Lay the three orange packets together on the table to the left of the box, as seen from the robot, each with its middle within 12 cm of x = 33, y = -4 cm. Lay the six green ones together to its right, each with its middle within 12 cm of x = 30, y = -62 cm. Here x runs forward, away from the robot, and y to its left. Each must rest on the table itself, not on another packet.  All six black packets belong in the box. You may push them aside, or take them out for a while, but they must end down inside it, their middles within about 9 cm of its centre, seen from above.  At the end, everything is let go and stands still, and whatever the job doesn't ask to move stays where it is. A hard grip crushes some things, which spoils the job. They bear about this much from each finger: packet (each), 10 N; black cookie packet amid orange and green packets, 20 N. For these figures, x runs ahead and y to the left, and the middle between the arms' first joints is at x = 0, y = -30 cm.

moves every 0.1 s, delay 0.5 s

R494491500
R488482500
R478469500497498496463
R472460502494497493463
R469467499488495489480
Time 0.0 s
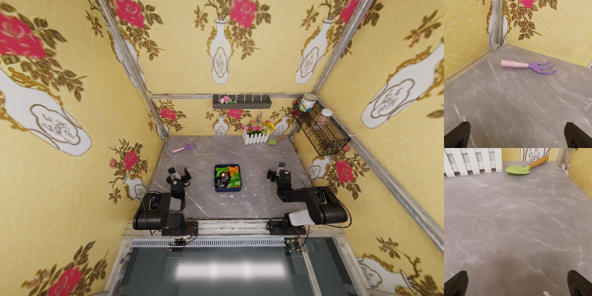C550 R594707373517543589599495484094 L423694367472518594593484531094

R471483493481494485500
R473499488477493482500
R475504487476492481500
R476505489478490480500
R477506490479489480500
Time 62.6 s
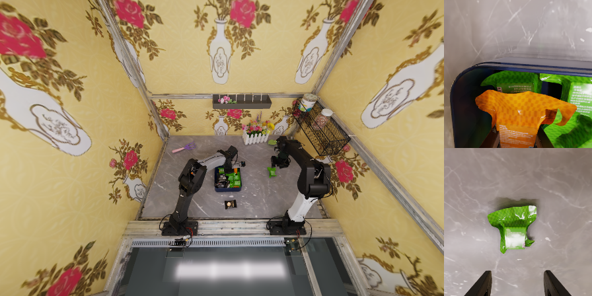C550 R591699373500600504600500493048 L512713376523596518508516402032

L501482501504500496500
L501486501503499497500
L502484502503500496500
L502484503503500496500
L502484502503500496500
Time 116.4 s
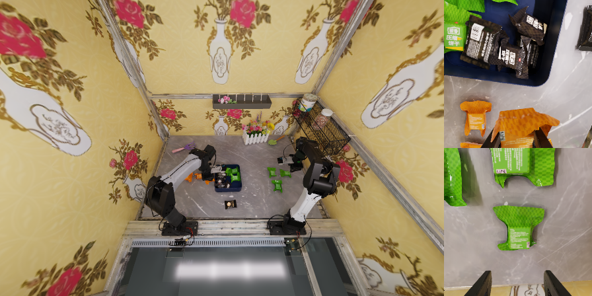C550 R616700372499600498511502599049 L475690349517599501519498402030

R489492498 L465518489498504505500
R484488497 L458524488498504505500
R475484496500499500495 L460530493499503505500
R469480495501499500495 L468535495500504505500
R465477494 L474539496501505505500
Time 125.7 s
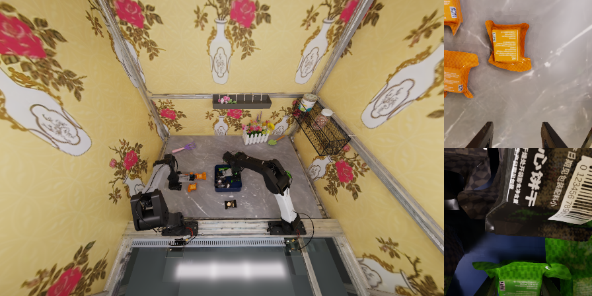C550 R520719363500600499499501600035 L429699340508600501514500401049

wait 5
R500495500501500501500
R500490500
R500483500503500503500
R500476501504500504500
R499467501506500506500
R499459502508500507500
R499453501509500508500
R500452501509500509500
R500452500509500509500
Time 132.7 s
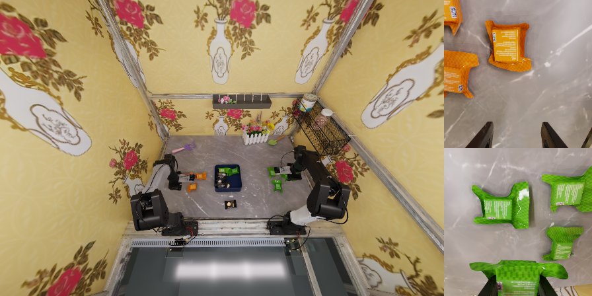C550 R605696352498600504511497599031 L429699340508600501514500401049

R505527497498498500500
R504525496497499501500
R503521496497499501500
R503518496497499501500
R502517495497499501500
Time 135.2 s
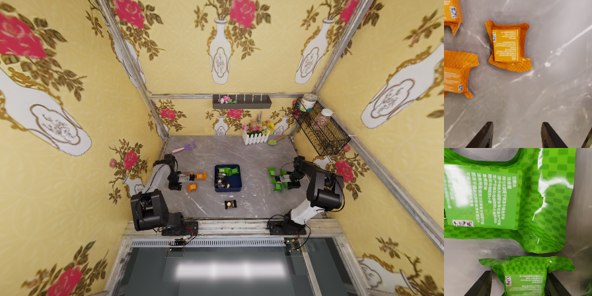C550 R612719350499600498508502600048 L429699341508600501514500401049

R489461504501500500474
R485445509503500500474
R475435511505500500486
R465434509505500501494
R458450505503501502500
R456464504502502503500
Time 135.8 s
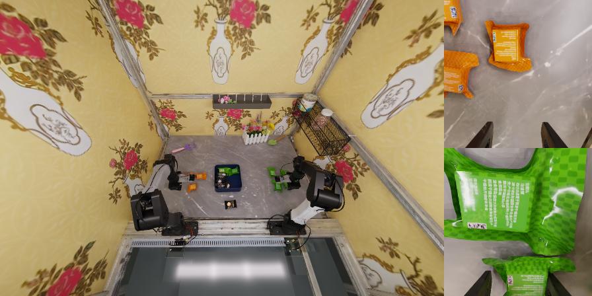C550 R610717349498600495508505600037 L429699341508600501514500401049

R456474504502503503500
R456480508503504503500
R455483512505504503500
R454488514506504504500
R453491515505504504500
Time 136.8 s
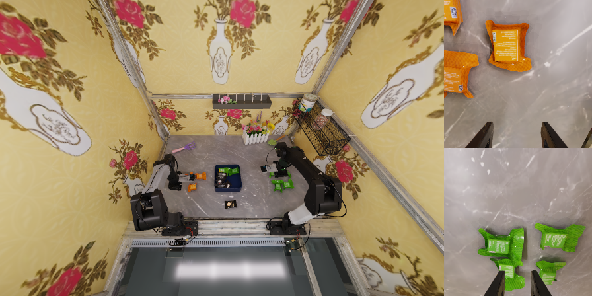C550 R580694356499600501502499600023 L429699341508600501514500401049

R450493523508503505500
R450493523508503505500
R450493523508503505500
R450492522508503505500
R450492522508503505500
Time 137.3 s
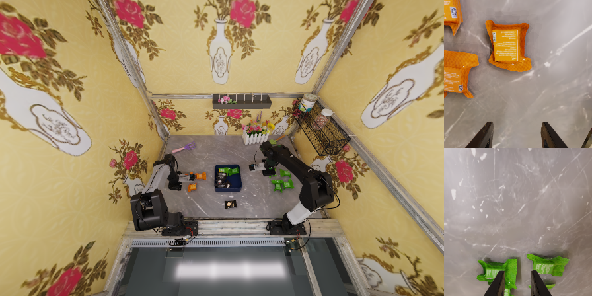C550 R563694360497600503501497600023 L429699341508600501514500401049

R450492522508503504500
R451492522508503504500
R451492521508502504500
R451493520507502504500
R451493520507502503500
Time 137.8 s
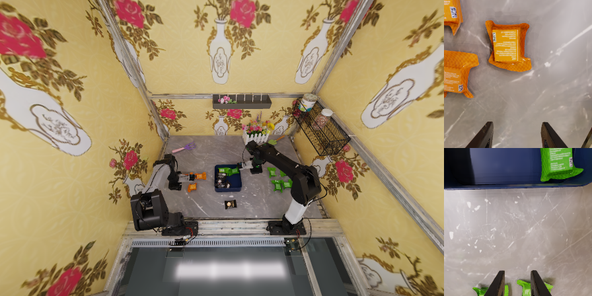C550 R545694364495600506500494600023 L429699341508600501514500401049

R451493519506502503500
R453494517506502503500
R454497515505502503500
R456499514505502502500
R459500513504502502500
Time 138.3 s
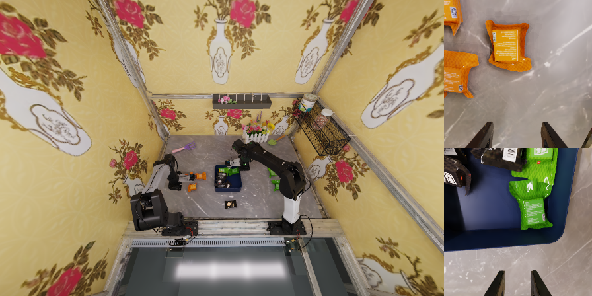C550 R525694370492599511500489599023 L429699341508600501514500401049

R471499510504502502500
R479503508503502502500
R483505507503502502500
R481506509504502502500
R480506509504501502500
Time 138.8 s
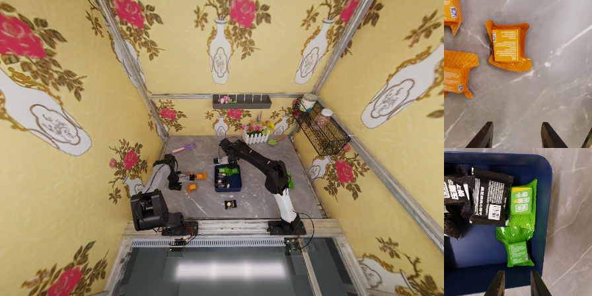C550 R507695375491599514499486599023 L429699341508600501514500401049

R481504509504501503500
R483501508504501503500
R485500508504501503500
R484500508505501503500
R484500507504501503500
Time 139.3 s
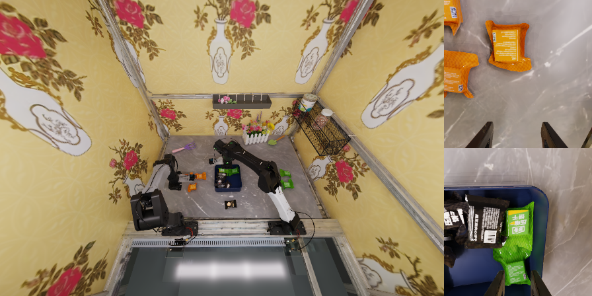C550 R502700376492599514499486599023 L429699341508600501514500401049

R485500507504501503500
R487498508504501504500
R490497506504501503500
R491495507504501503500
R491496506504501503500
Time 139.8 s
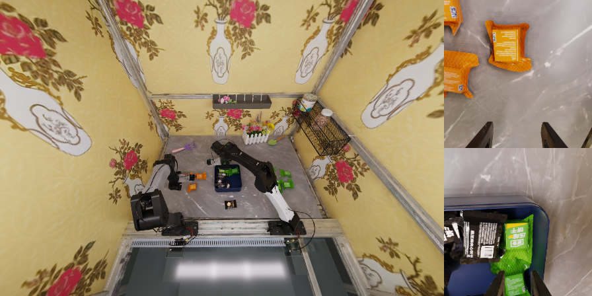C550 R499702376492599514500486599023 L429699341508600501514500401049

R491496507504501503500
R491496507504501503500
R491496506504500503500
R492497505503500503500
R495498503
R498498502
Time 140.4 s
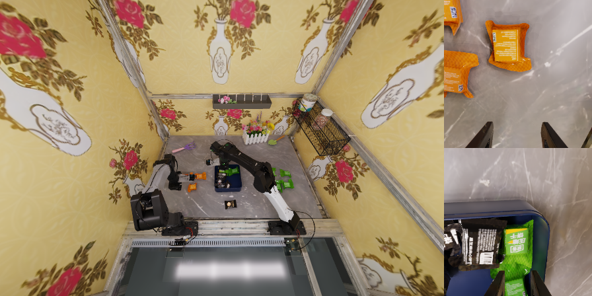C550 R498703377492599515500485599023 L429699341508600501514500401049

R499499501
hold
hold
hold
R501502500
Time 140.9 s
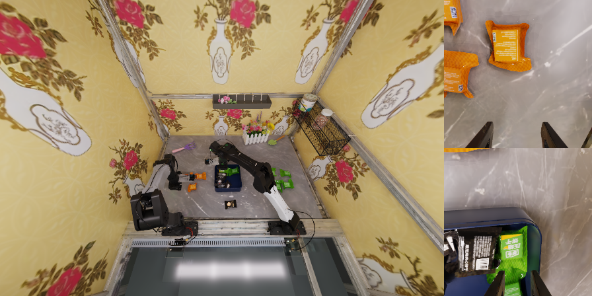C550 R496702378489598518501482598023 L429699341508600501514500401049

R502505500
R502507500
R504510499
R504508499
R504506500
R503503501
R503501501
R503500500
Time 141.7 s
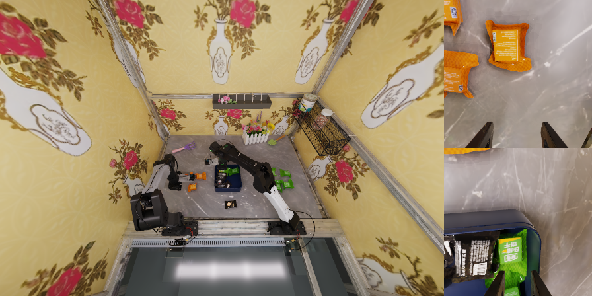C550 R496704378489598518501482598023 L429699341508600501514500401049

R504500500
R503497501
R503495501
R502494501
R502494501502499502500
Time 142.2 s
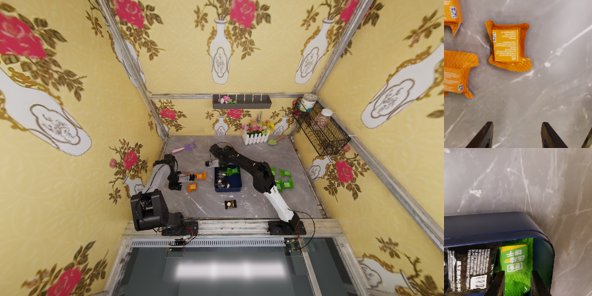C550 R496710378491598517501483599023 L429699341508600501514500401049

R503492501502499502500
R503493501
R504494500
R504495500
R504495500
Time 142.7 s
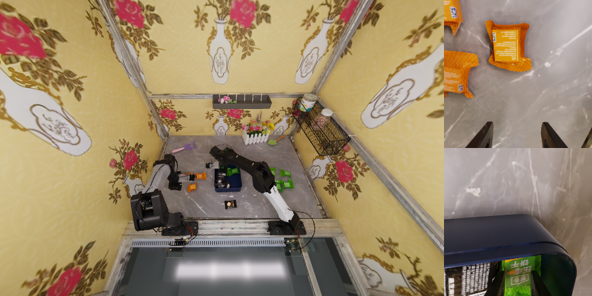C550 R496714378491598516501484599023 L429699341508600501514500401049

R504494501
R504494501
R504493499
R504493497
R504493495
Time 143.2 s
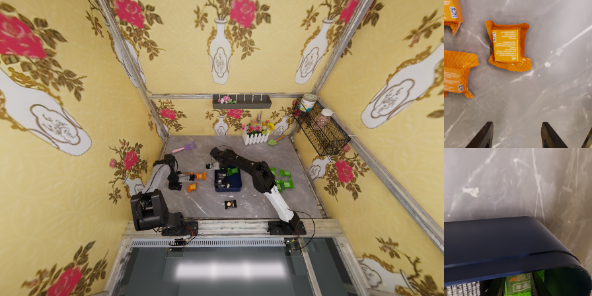C550 R497716377491598517501483599023 L429699341508600501514500401049

R504493493
R505493493
R506493493
R506493493500500500517
R506493493499500499517
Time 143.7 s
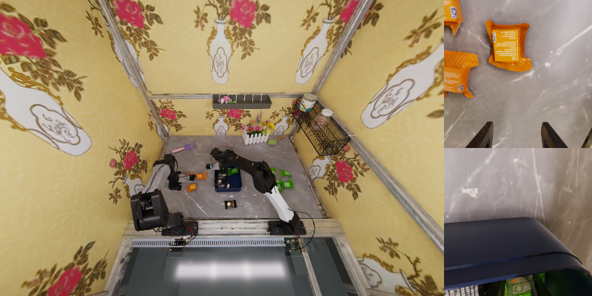C550 R497716378490598518501482598023 L429699341508600501514500401049

R506493494499500499509
R505493497
R505493497
R505493497
R505493497
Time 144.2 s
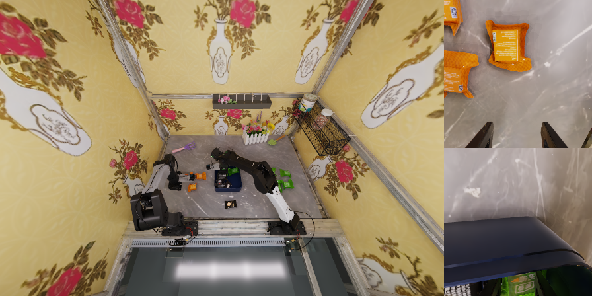C550 R497716376489598518500482598040 L429699341508600501514500401049

R504493498
R502495499
R500497500
hold
hold
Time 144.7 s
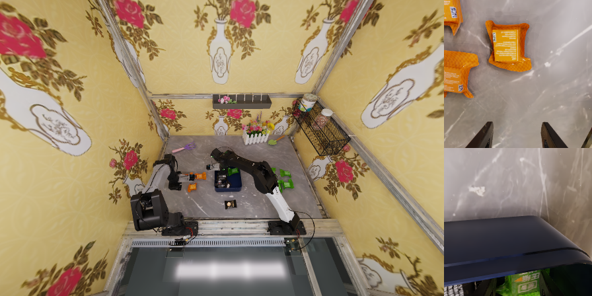C550 R497716376490598518500482598040 L429699341508600501514500401049

hold
R499499503
R499499505
R498500507
R498500508
R498502510
R498506509
R499510507
R499513506
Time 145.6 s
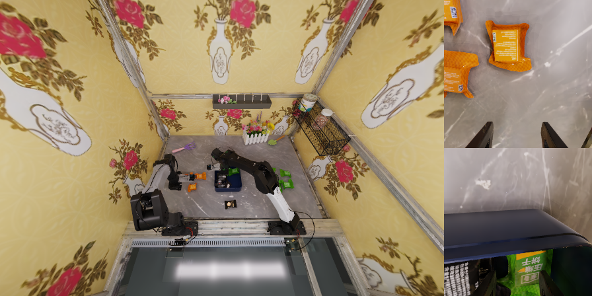C550 R498715375490598517500483598040 L429699341508600501514500401049

R498516505
R498518505
R498519505
R498521505
R498522505
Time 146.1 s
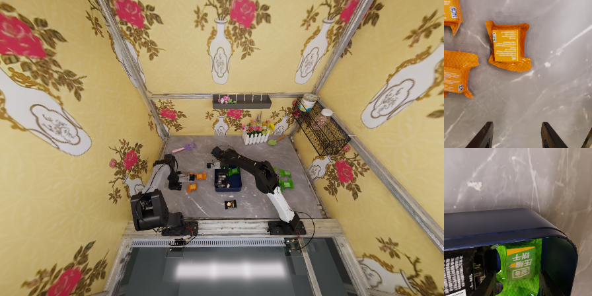C550 R498713377489598519502481598040 L429699341508600501514500401049

R499524505
R500525504
R500525503
R501525503
R500524503
R500524503498499498495
R501524502498499498495
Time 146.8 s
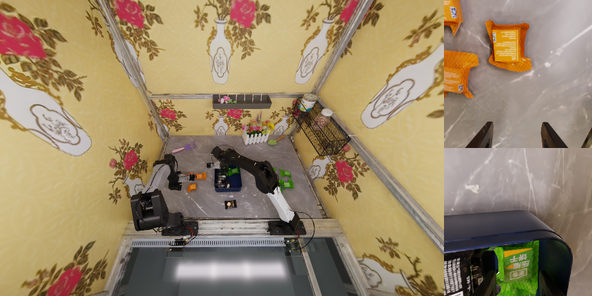C550 R497713378488597520502480598040 L429699341508600501514500401049

R501521502498499498495
R501513501499499499495
R499504500500499500495
R499503499
R500503499
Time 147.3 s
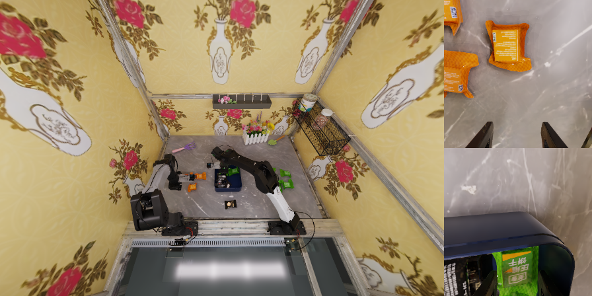C550 R497716378489597519502481598035 L429699341508600501514500401049

R500503499
R500502499
R500500500
hold
hold
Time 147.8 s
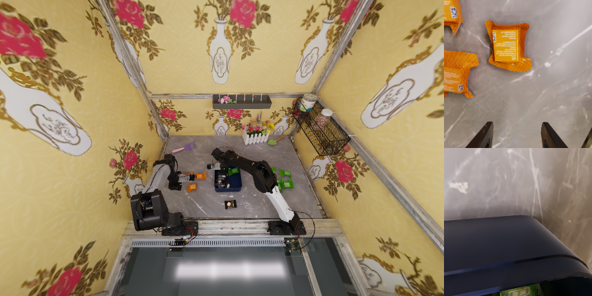C550 R498718379489598519501481598031 L429699341508600501514500401049

hold
R500500500500500500505
R500500500500500500505
R500500500500500500496
R500500499500500500495
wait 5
